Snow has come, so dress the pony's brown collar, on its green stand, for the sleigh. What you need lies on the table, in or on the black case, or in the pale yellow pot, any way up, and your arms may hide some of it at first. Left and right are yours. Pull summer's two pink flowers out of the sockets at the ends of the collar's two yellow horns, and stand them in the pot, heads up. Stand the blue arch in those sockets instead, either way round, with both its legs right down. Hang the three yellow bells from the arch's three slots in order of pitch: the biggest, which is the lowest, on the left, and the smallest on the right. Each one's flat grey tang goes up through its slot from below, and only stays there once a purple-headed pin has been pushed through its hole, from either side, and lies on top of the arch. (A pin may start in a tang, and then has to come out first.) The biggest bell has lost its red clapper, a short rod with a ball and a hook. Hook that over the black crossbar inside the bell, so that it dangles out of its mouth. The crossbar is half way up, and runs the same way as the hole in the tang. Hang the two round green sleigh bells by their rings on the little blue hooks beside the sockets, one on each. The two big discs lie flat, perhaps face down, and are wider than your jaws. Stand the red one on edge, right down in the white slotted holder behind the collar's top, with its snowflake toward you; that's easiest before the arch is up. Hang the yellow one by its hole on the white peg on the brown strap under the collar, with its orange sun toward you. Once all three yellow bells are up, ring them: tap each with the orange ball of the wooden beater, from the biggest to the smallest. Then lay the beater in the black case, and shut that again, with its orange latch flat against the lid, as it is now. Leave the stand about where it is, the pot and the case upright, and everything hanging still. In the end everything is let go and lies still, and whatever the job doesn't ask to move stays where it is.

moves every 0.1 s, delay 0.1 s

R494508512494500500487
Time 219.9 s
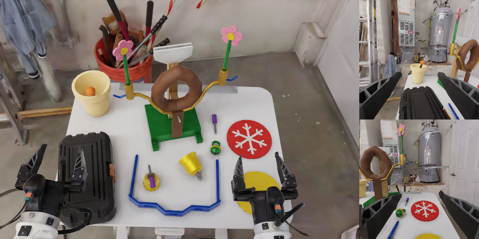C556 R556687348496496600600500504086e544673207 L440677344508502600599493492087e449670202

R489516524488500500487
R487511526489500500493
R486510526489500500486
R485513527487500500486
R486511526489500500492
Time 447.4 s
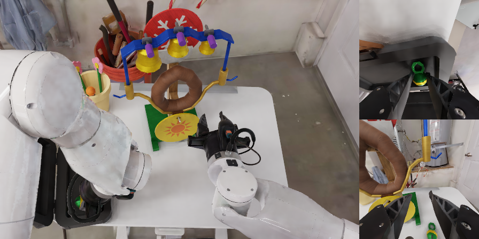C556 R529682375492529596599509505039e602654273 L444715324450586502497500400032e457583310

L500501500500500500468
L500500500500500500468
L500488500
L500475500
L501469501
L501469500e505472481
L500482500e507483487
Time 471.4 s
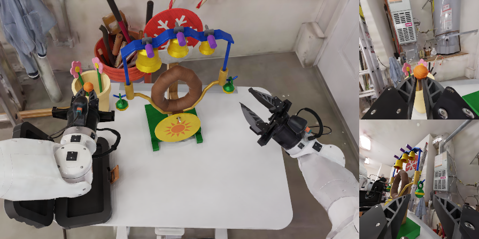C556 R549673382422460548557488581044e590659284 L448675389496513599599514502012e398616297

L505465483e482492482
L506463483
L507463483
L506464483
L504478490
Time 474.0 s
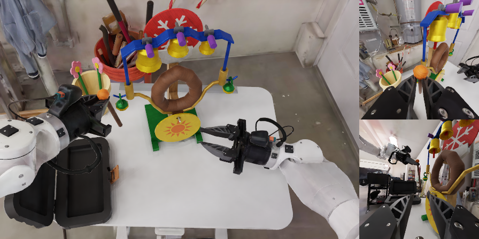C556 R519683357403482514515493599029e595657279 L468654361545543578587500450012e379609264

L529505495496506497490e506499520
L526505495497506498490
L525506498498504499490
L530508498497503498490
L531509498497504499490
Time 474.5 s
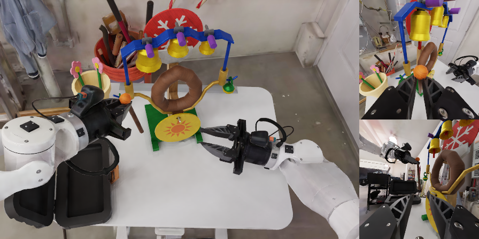C556 R519683357403482514515493599029e595657279 L483656359554545571582493443012e383607274

Re502495504 L530511500498503499490
Re502495504 L531511501499502499490
L530512500499502500490e517507527
L519507501e511509516
L515506501499501499490
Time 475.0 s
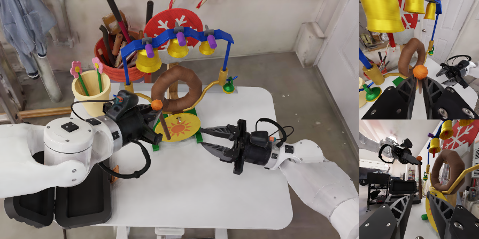C556 R519683357403482514515493599029e595656280 L497662359558546567579491439012e390607288

L515505501
L515505501499501500490
L512504501
L509503502
L507503501500500499490
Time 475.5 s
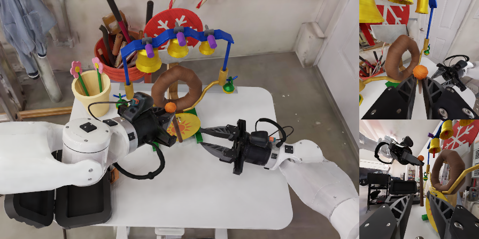C556 R519683357403482514515493599029e595656280 L504664360559547566578490438012e395608294

L506503501
L507503501
L507502501499501500490
L506502501
L503501501
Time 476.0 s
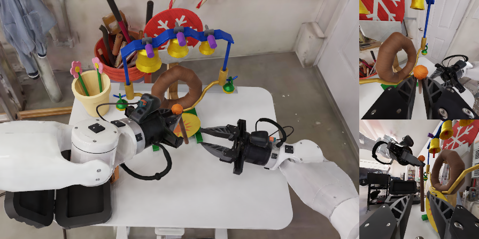C556 R519683357403482514515493599029e595656280 L508665360560547565577489437012e397609296

hold
hold
hold
R492498502
R485496503
R483496502
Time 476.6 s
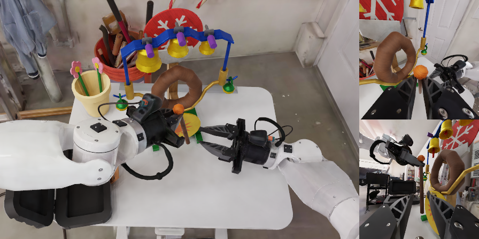C556 R517682358403482515516493598029e595656281 L508665360560547565577489437012e398609297

R486498501501499499500
R489498501
R491498501
R492499501
R492499501
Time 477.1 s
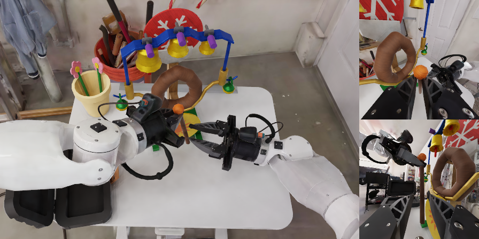C556 R512681359403482514516492598029e594656282 L508665360560547565577489437012e398609297

R492499501
R492499500
R495500500
R498500499
R499501499500500500472
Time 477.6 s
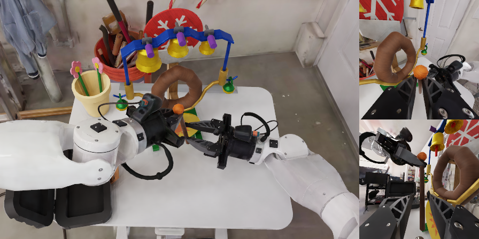C556 R509680359403482514515492598029e593656282 L508665360560547565577489437012e398609297

R499501499500500500472
R499501498500499499486
R499501498500499499490
R499501498500499500490
R499501498500499500490
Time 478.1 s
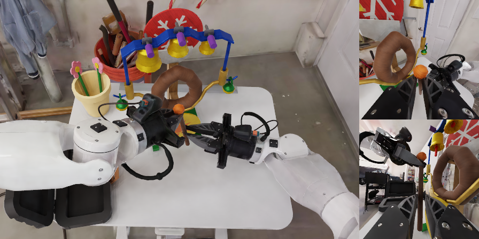C556 R509680360403482514516492598011e593656282 L508665360560547565577489437011e398609297

hold
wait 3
L500499501500500500515
L500499501500500500515
L500499501500500500511
R501499503
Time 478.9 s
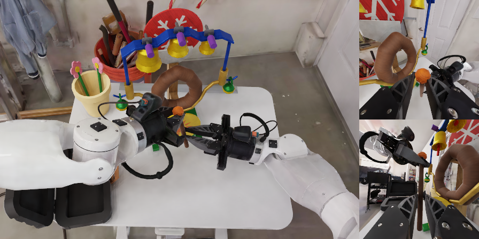C556 R509681358402483512514491599011e593656282 L508665360560547565577489437024e398609297

R501499503
R501499502
R501499502
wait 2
L495497494
L491494490
L490494491
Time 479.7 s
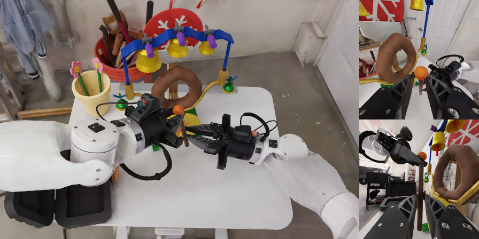C556 R509680359402483513515492599011e593656282 L506664358560547565577488437024e396608295

L494497495
L496498496
L495498495
L494498495
L494498495
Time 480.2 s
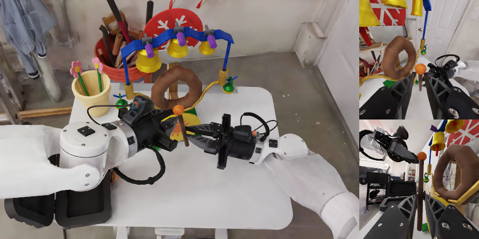C556 R509680359402483513515492599011e593656282 L504661355561546565576488437024e393608291

L495498495
L495498496
L496499497
L497501499
L499502500
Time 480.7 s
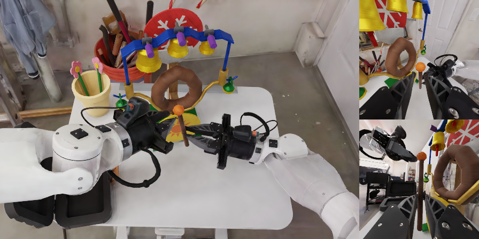C556 R509680359402483513515492599011e593656282 L502660353561546565576489437024e392606289

L499501500
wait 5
Le504486503
Le509472505
Le513467505
Le515466505
Le518462504
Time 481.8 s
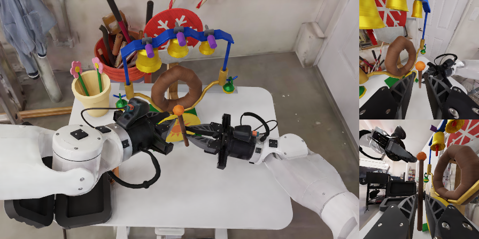C556 R509680359402483513515492599011e593656283 L503661353561547564576488436024e395597291

L497499503e521459503
L495499504e524457502
L494499504e527457501
L493499505e530458500
L494499505e532459499
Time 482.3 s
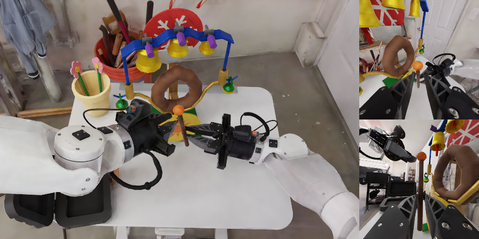C556 R509680359402483513515492599011e593656283 L504661352562547563576487436025e403584293

L494498505e532462498
L494498505
L494498504
L496498503
L498498502
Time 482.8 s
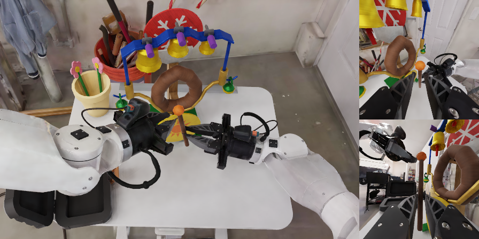C556 R509680359402483513515492599011e593656283 L502661353561547564576488436025e410575293

hold
hold
hold
hold
hold
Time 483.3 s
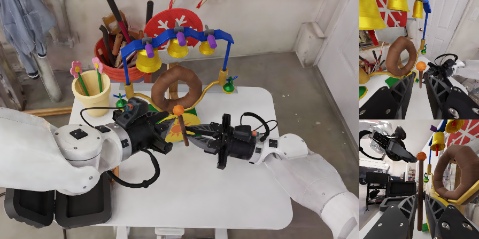C556 R509680359402483513515492599011e594656282 L502660353560547565577489437025e411573291

R497492496492498501490 L489502496504506504500
R493483492484497502490 L478504491507512509500
R491480488483496502490 L471506491507513511500
R490480486483495503490 L472504491507514511500
R491481487482494503490 L471504492507513510506
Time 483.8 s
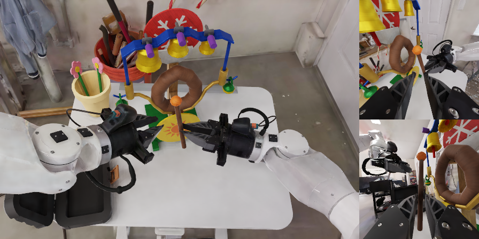C556 R506672356402483513510518598011e598653280 L493662349566550556562506422025e408569285

R491481488482494502490 L470504493508513510506
R491480489483495502490 L470504493508513511505
R491480488483496502490 L471504493507513511500
R491480487483495502490 L472504493507513510500
R491480487483495503490 L471504493508513510500
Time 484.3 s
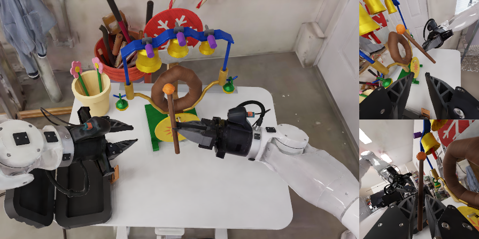C556 R502662351402484510501550587011e602648278 L478665343569556545536527411031e406564276

R493483491486496502490e504499494 L471504492508514510500
R495487492489497501490e502500495 L472504492508514511500
R496488494491498502490 L471504493508513511506
R496490493491497501490 L472504492507513510506
R496491495491498501490 L472504493507513510505
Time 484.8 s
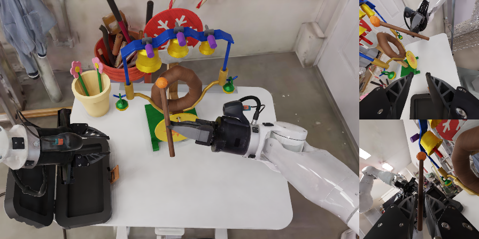C556 R499655347402483508495568573011e605647276 L464667337568564535504544410036e407561271

R496490495493498501490 L472504493508514511500
R496491494493498501490 L471504492508514511500
R497491496493498501490 L472503493508513510500
R497492496494498501490 L472503493508513510500
R498493496495499501490 L473503493508513510500
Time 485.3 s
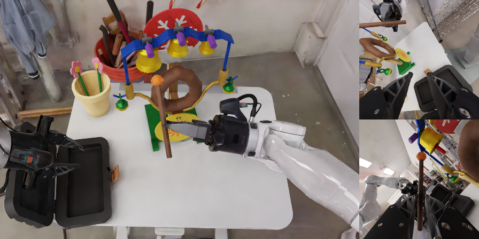C556 R497651345402483507491578563011e606645275 L450670331562574526470553421038e405560266

R498494496495499501490 L473503493508513509506
R498494496495499500490 L473503492508514509506
R498495497495499500490 L473503493508514510505
R498495497496499501490 L473503493508513510500
R498496498497499501490 L473503492508513510500
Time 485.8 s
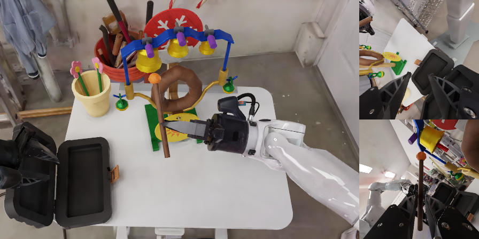C556 R496648344402482508489583555011e606644275 L435672326553582521440553440045e401561258

R499497498498499500490 L474503492508513509500
R499497498498499500490 L474503493508514509500
R500498498 L474503492507514510500
R500499499 L476502493507512509506
L481502494506510507506
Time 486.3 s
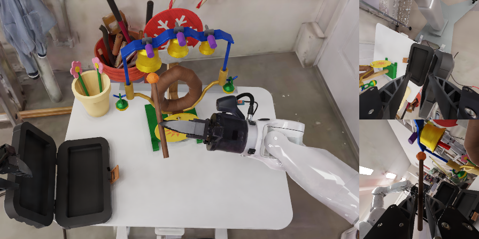C556 R496647343402482507489584552011e606644275 L421674321541589519418545466047e397564250

L485502495505508505500
L493501497503504502500
L494501498502504502500
L493501497502505503500
L493500498502504502500e503496499
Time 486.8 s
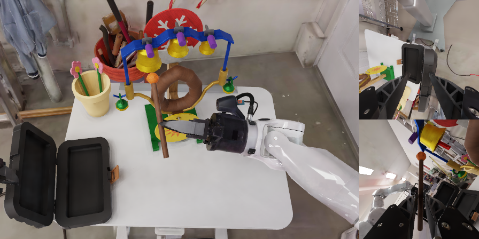C556 R496647343402482507489584552011e606644275 L415675318536591520411540478050e395566245

L494500498502504502500e504495501
L492502497502503503500
L493502498502503502500
L494501498502504502500
L497500499
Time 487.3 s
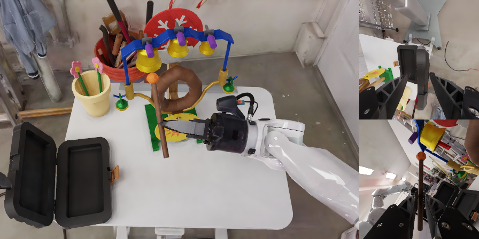C556 R496647343402482507489584552011e607644275 L411676317533592521408537485050e396565244

Le504496502
Le504496503
hold
hold
hold
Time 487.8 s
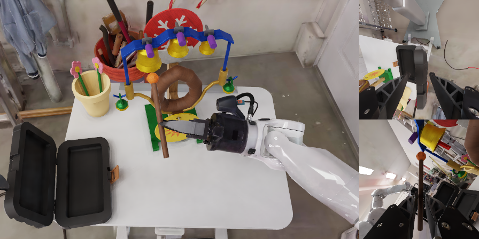C556 R496647343402482507489584552011e606644275 L411676317533592521408537486050e396564244

R496500518499500500490
R493501537
R498501512
R505501479
R521496482
R535487500
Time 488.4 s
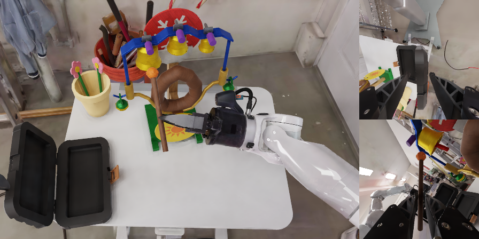C556 R498646345402483506488585551011e605644277 L411676317534592521408537486050e396564245

R539485512
R536486513e505493495
R517493524e493506509
R500498536
R498499507
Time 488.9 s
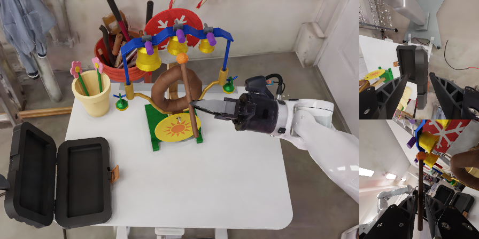C556 R509641355402483507489585551011e608641275 L411676317534592521408537486050e396564245

R506500476
R522506481
R535508499
R540509511
R536508514
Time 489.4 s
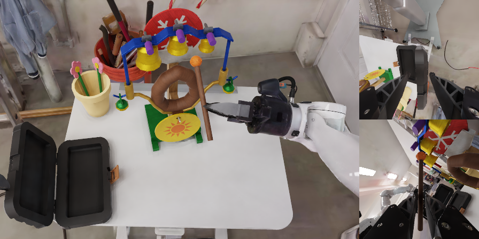C556 R522642351402482506488585552011e609640274 L411676317534592521408537486050e396564245

R517505525
R499503536
R498500503
R507500468
R506503472
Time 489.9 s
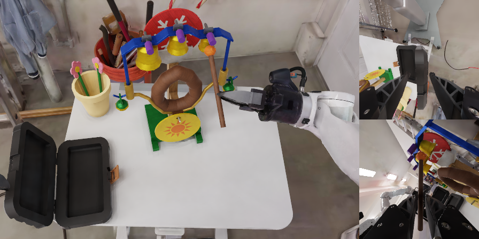C556 R527643355402482508489585552011e607640277 L411676317534592521408537486050e396564245

R499503490
hold
hold
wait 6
R478502496
R456505491
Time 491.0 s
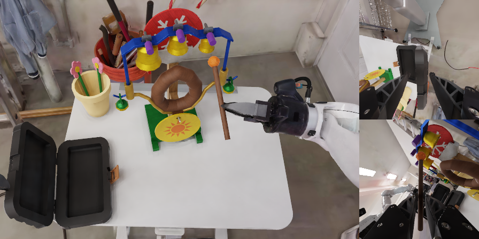C556 R524644352402483508490585552011e610639273 L411676317534592521408537486050e396564245

R444505484
R443505485
R448505486
R454504487
R475502494
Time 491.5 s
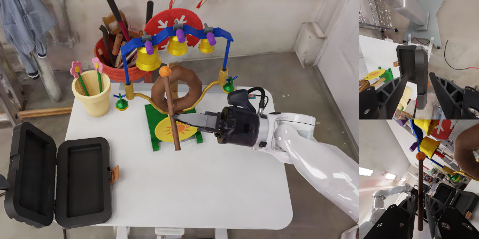C556 R497646346402483508489585552011e605646275 L411676317534592521408537486050e396564245

R492501499e494509502
R497501517e488511510
R495500529
R498499520
R500499504
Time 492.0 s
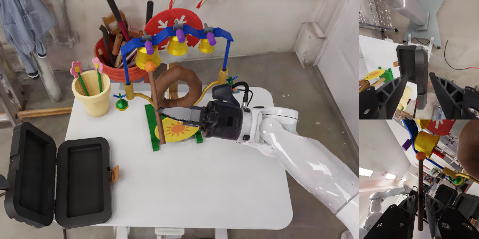C556 R494646352402482507488585552011e601650278 L411676317534592521408537486050e396564245

R503501486
R505501474
R523494485
R539486501
R540485512
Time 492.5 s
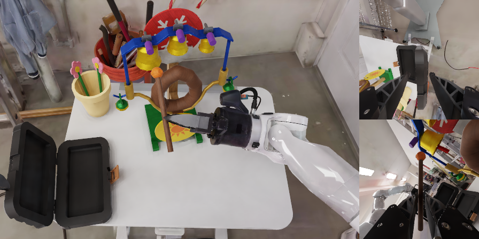C556 R503644347402482506488585551011e605647276 L411676317534592521408537486050e396564245

R533487513
R516493522
R501498532
R496499519
R500499504
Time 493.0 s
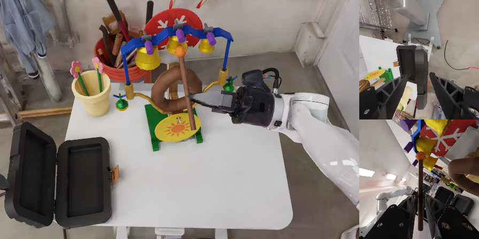C556 R509640357402482507488585552011e605644277 L411676317534592521408537486050e396564245

R504500487
R506500474
R523505485
R539508501
R541508512
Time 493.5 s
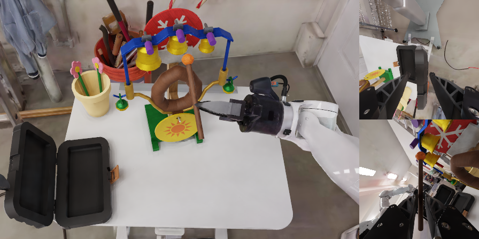C556 R518642351402482506488585552011e607642275 L411676317534592521408537486050e396564245

R534506513
R516504521
R500502531
R496499519
R500499504
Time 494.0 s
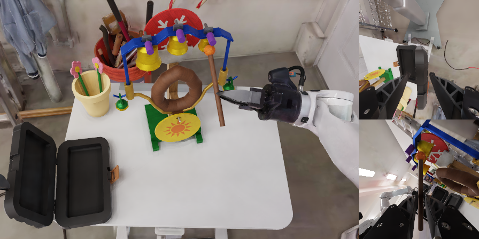C556 R525643361402482507488585551011e606642278 L411676317534592521408537486050e396564245

R505499483
R508500467e521482472
R505502476e514486482
R500504491
R499501499
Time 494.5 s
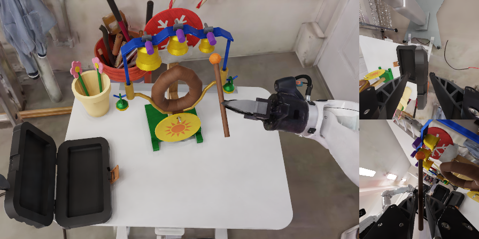C556 R527643353402482507488585552011e610638273 L411676317534592521408537486050e396564245

hold
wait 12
R486507497500500494490
R473513495501500487490
R473508493501499489490
R473507494501499489491
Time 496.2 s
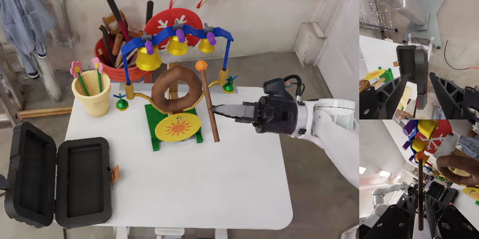C556 R519647352400496507500585552011e610638273 L411676317534592521408537486050e396564245

R470511494501500487490
R473508493501499489491
R472509492501499489491
R469510494501500487490
R472508493501499489491
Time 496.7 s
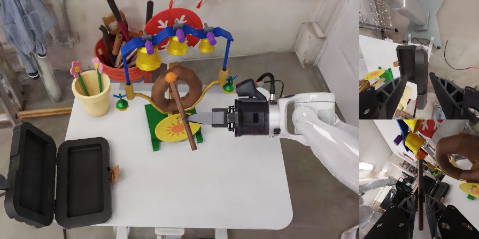C556 R505655349403521509522581554011e609637276 L411676317534592521408537486050e396564245

R472507493501499489491
R469511493500500487490e493496517
R472507492501499490491e494494516
R473509493501499489491
R470513494501501486490
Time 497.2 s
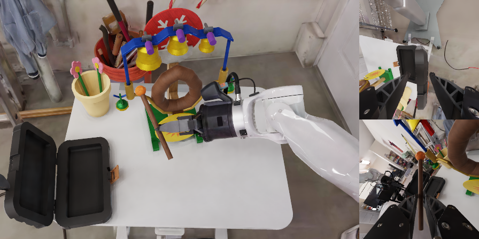C556 R491661347410542510540574554011e605637283 L411676317534592521408537486050e396564245

R475508493501500491491
R476509494500501491491
R473516495500503487490e483495525
R476509492501501491491e486493521
R479512494500502490491
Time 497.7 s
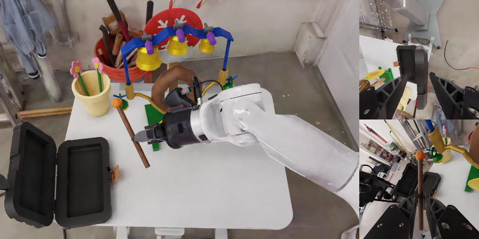C556 R479668344421559513556563554011e597637294 L411676317534592521408537486050e396564245

R475518496500505486490
R477512493500503490491
R479513493500504491491
R477520495500507487490
R479516492499504490491
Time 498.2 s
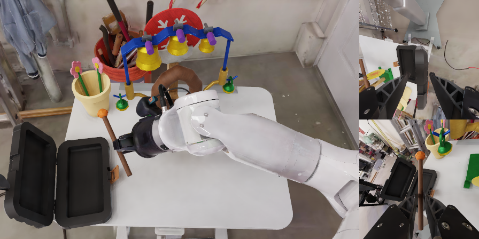C556 R468677342438576522575547547011e584636304 L411676317534592521408537486050e396564245

R481517495500505490491
R480523497500509487490
R481516493499505491491
R482516495500506491491
R480522497501510487490
